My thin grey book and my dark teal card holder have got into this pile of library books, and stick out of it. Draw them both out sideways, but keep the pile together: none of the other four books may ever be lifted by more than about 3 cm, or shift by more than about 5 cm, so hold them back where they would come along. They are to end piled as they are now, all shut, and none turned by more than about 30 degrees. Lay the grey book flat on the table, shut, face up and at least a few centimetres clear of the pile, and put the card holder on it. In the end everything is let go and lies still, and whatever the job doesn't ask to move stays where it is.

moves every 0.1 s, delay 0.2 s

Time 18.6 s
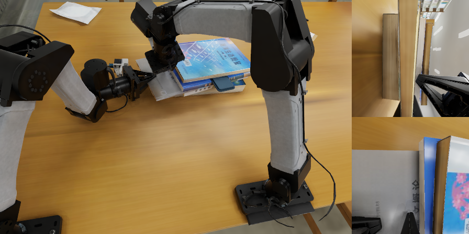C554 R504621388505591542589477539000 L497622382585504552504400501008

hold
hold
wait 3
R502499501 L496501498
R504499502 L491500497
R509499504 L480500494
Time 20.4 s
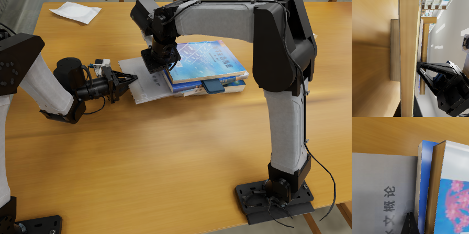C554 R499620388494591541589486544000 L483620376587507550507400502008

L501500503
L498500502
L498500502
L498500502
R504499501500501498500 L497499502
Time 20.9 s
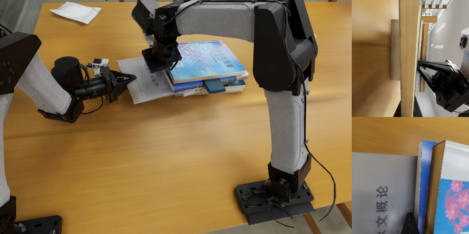C554 R499620388494591541589486544000 L482620376587507549507400502008

R507498502500502497500 L497498502
R510497503500502496500 L494496503
R514495504500503494500 L491495503
R513496504500503494500 L484493501501498501492
R513496504500503495500 L478491498
R511497504501503495500 L464492494
R511499504501502495500 L451493489501498500492
R510500504501502495500 L440494485
R508501503501502496500 L440493484501497500492
R507501503501502497500 L454493487
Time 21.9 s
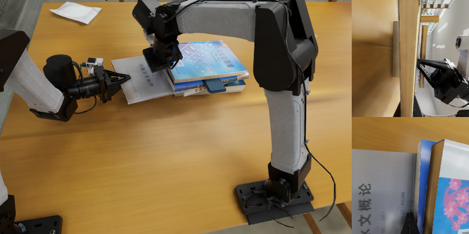C554 R500620388495591541589485544000 L472619373586510549509400503008

R504501502 L455494487
R502502501501501499500 L453495485
R501502501 L458496486
R498502500501500500500 L456496485
R496500499501500501500 L454496484
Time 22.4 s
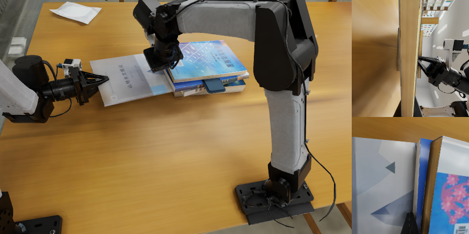C554 R501620388496591540589485544000 L459618369586510550509400503008

R492499499 L464489486505500500492
R491499499 L471483483510505501493
R491499499 L475482478512509502493
R491499499 L485481479512511502493
R491499499 L482489480511510503493
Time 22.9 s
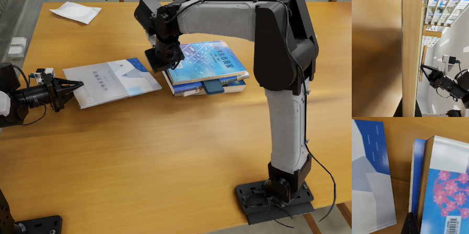C554 R502620389497591540589484543000 L440624366579517558510402515008

R491499499 L481494483511510504493
R491496498 L484499484509510503493
R491493496 L485504484506508502493
R490484493 L494504485504506500493
R488476491 L499505487502505499493
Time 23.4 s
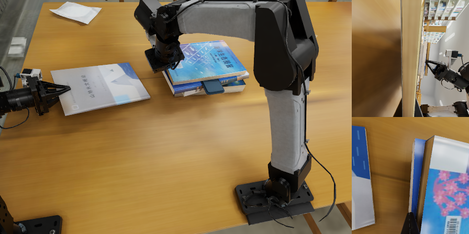C554 R502620389497591540589484543000 L432626364581520555518402509008

R487466489 L502504489502504498493
R485459488501499504500 L503503492502503498493
R484459487501499505514 L503504492502502498507
R484459485501498506506 L503504493502502498500
R489465484501499506505 L503505493502502498514
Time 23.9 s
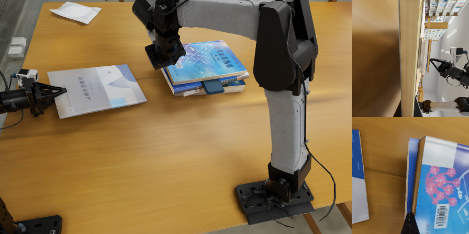C554 R503614387502592539589481542005 L431626362582521553519402509008

R493468484501499507500 L503506493501502499510
R498471485501500508509 L503506494499502501518
R502476485501500509508 L502503497499502503512
R507482485499501508511 L501501499496501508516
R506485486499501509508 L499499501494501512510
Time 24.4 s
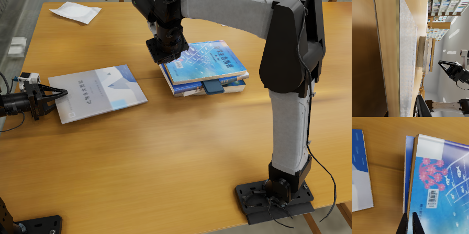C554 R506609383503592538589481541012 L432630360581525552522403512030

R507485488499501510512 L498497500493501514512
R508485487499501511509 L496494499493501515508
R507483487499501511514 L489494495495500512507
R506483488500501512510 L483495491496500509500
R507484488500501512514 L477495486498500505500
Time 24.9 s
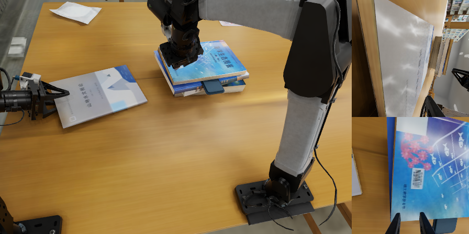C554 R516608378505594534591482538032 L431632360576545547538411523048

R509486487499501511510 L470495483
R509485487499501511516 L467493481
R510486487499501511511 L469491481502500501500
R513487485498500511517 L476485482503501503500
R515487484498500511512 L481480483503501504500
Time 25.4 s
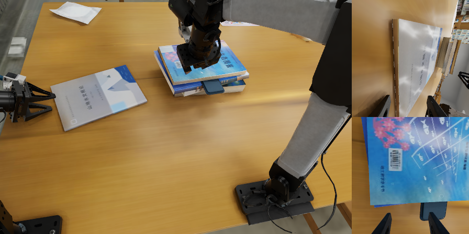C554 R529607373504595531594486532059 L418631354572551547544414526049

R515487484498500511519 L485471486504501507500
R512488484498499510513 L486464491505500508500
R506489487499498509507 L488465495506499508500
R502491489499498509511 L490471496505499506500
R498492490499497509510 L491478496503499505500
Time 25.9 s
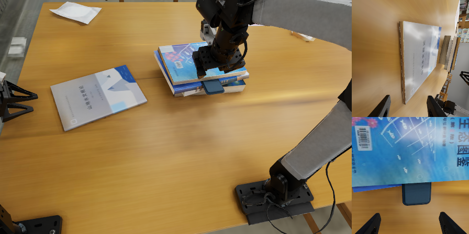C554 R540605369502596527596490527080 L413623349567556548552418523049

R497491492499497508505 L492481497503498504500
R495491493500497508500 L492482499503498504500
R493491494501497508500 L493482500504498503500
R492491494501497508500 L493485501504498502500
R491490495501497508500 L493485502504498502500
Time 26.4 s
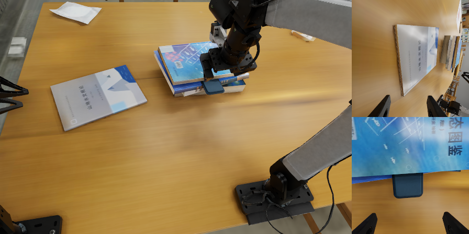C554 R545606367502597525596492525090 L411618347564560548557421523049

R491490496501497508500 L493484502504498502500
R492491495501497508500 L493483502504498503500
R491491496501496507500 L493485503504498502500
R489491497501496507500 L494488503504498501500
R486491498501496507500 L495490503504498500500
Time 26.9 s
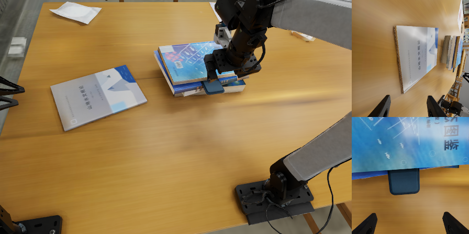C554 R547605365501597524597493524090 L410615346561562549560423522049

R486491499502496508500 L496491504504498500500
R485491499502497508500 L496491504504498500500
R485491499502497508500 L496491504504498500500
R487492500502497506500 L497492504504499500500
R490493501502498505500 L498493504503499500500
